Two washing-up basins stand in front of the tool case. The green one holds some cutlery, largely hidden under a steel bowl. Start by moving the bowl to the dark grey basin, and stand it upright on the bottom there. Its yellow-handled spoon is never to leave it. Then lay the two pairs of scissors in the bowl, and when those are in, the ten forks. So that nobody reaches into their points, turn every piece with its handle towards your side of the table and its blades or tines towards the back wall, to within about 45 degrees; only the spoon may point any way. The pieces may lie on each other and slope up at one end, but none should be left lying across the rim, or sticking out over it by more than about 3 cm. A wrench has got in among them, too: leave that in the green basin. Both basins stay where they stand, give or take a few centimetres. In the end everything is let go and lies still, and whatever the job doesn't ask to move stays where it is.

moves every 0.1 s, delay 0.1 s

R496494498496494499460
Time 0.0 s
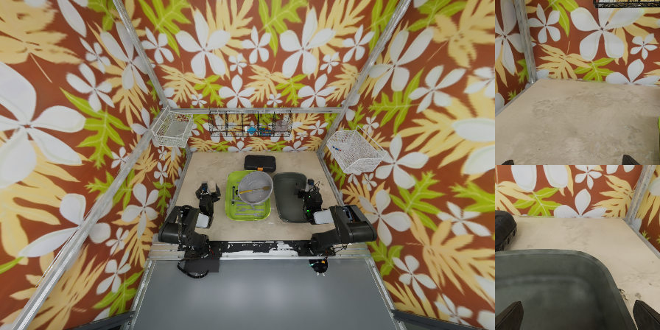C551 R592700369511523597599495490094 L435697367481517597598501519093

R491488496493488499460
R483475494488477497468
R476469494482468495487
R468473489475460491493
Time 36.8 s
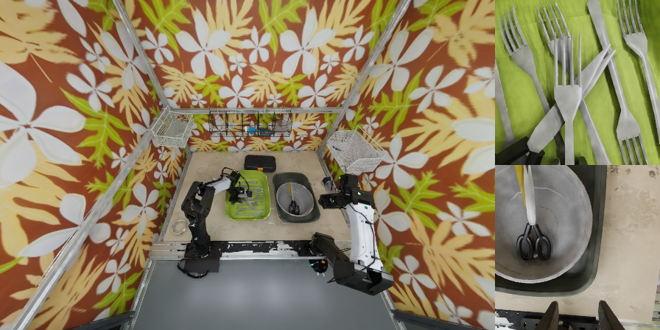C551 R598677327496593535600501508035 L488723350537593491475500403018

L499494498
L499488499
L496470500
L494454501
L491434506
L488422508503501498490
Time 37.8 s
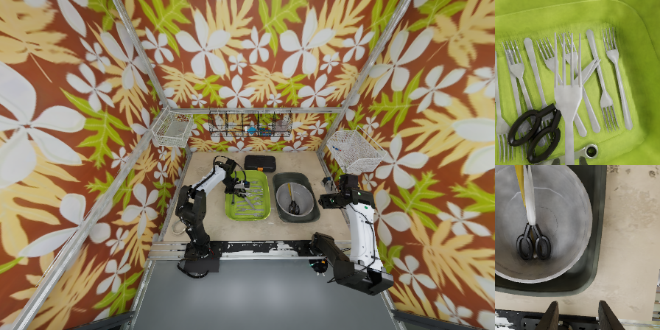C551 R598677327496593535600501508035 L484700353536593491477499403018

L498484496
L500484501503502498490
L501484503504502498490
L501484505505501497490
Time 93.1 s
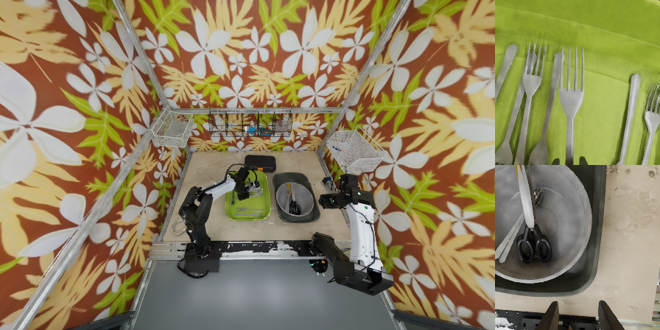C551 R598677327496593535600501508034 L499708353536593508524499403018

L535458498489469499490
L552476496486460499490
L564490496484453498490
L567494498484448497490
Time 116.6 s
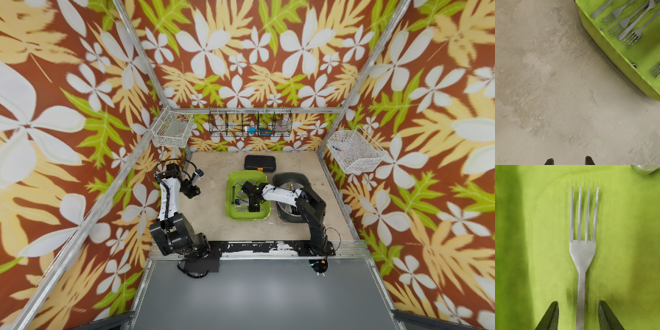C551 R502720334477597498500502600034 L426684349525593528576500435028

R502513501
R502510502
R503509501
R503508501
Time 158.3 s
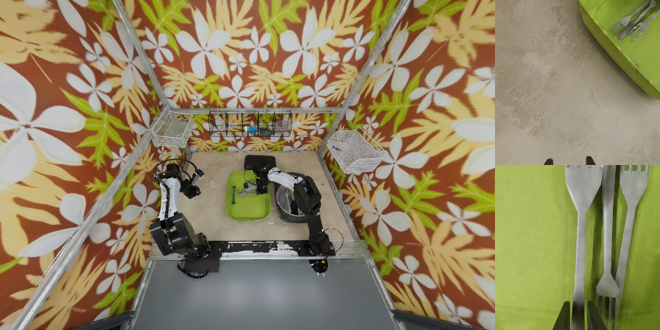C551 R515715361479598496496503600015 L426684349525593528575500434029

R541427495502519500490
R558447491500532498490
R567465488499541497490
R571480483498547496490
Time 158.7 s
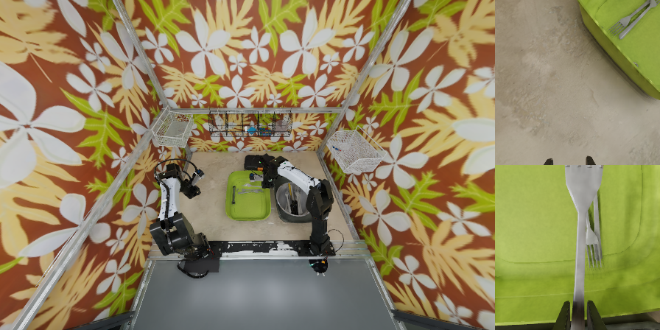C551 R526696361478598502516501599015 L426684349525593528575500434029

R569484484499549497490
R566484484501551497490
R563484484503551498490
R561487480503552498490
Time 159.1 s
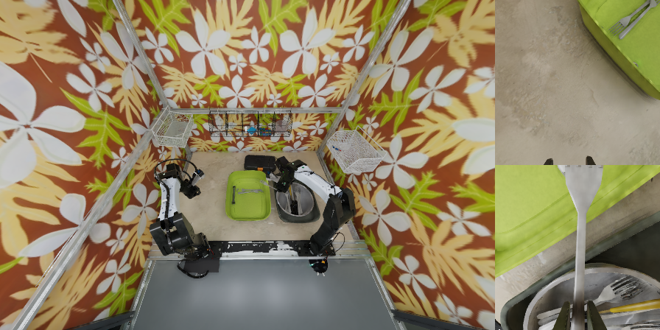C551 R549694353487599505560504580015 L426684349525593528575500434029

R560490477503552498490
R557494474502552499490
R555497471501551499490
R547505473501545499490
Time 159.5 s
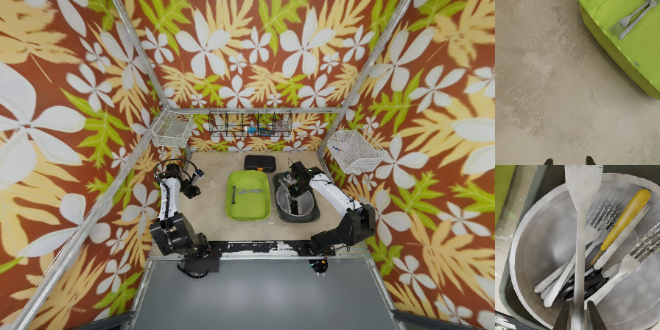C551 R568693344493599510591502541015 L426684349525593528575500434029

R539512476501539498490
R526520485501527499490
R516523495503518499490
R508517505506510499490
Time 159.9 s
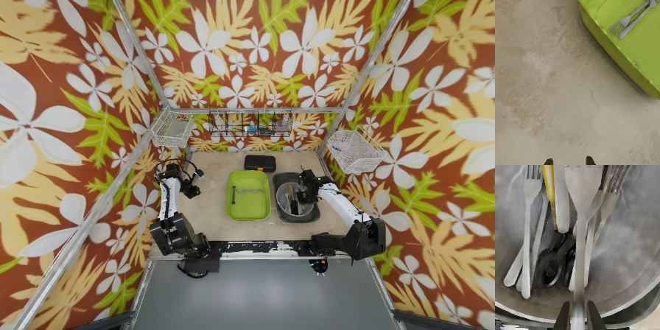C551 R579700334499600506600501506015 L426684349525593528575500434029

R504510510508506499490
R503502510507504499490
R503497509507503499490
R504495506505503499514
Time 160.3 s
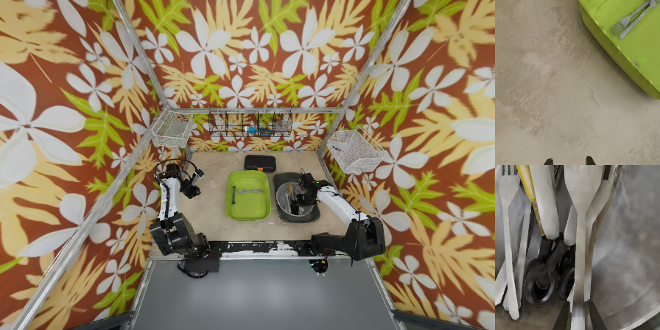C551 R580705334499600507600501501015 L426684349525593528575500434029

R504495506505502499510
R504495505504502499508
R504495505504502499500
R503495504504502499500
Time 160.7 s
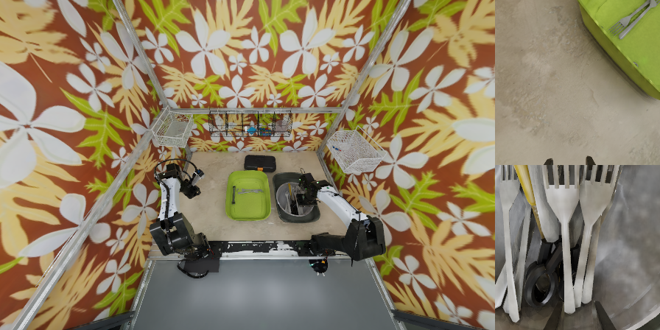C551 R580705335499600509600501501025 L426684349525593528575500434029

R502496503503501499500
R501498502
hold
hold
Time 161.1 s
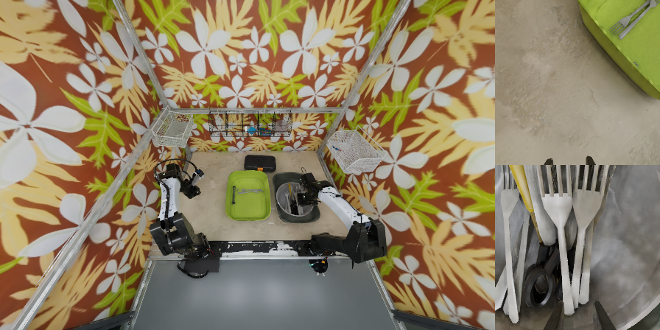C551 R581704335500599512600500499025 L426684349525593528575500434029

hold
R501490499 L509502507500503500500
R502480499 L518504513500507500500
R511463494504498500500 L535507523500512500500
R519448490509496501500 L546511531499516500500
R532442480514494501500 L555512537500519500500
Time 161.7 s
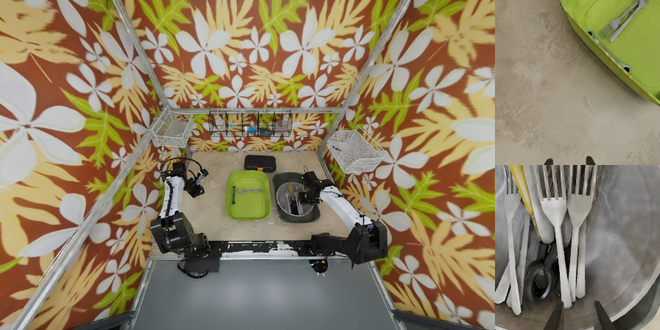C551 R583698336500599515600500498025 L434686351528593524569498427029

R538442472515490500500 L558509540502519500500
R533455472512488500500 L561507539504518500500
R523465476509485500500 L564507535504518500500
R506481486504485501500 L567507530503517500500
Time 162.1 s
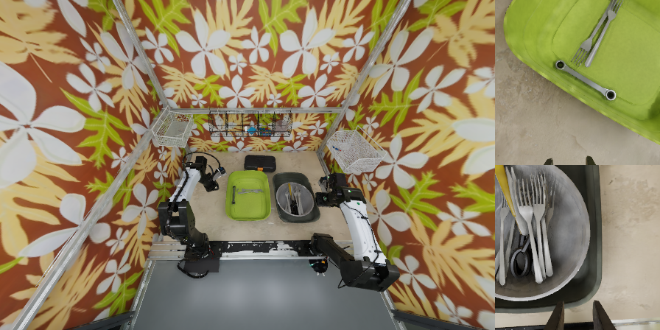C551 R597681329503594534600499495025 L454691360533593515549497413029

R496490494501486502500 L569508527503517500500
R490495499500488502500 L570508522503517500500
R492495501501492502500 L571508518502516500500
R494495502501494502500 L570508512502516500500
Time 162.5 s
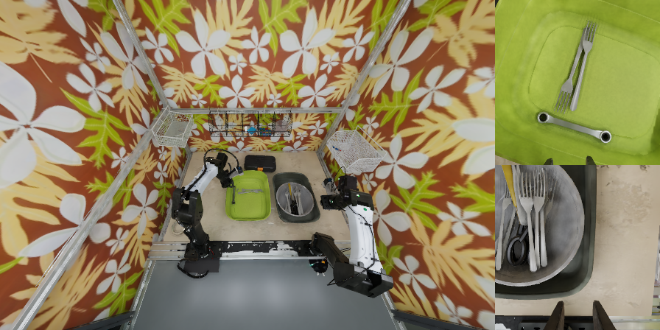C551 R599678326500594535600499502025 L477694366536593508529497404029

R494495502501495502500 L568508509502515500500
R495495502501496502500 L556508506501512500500
R497497501 L545506506501509500500
R499498500 L525504506501505500500
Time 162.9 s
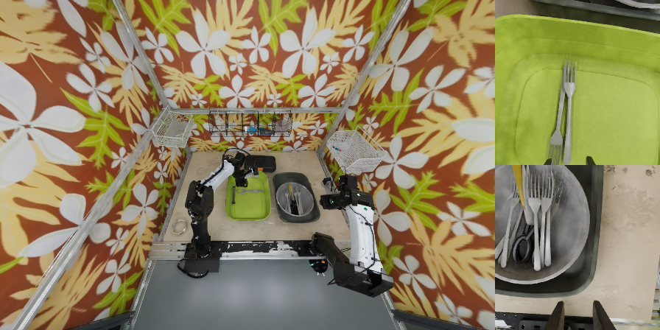C551 R598677326498593536600500507025 L499697366537593503511498401029

R499500500 L512503505
L504502504
L503502504
L504502504
L504502504
L503502504
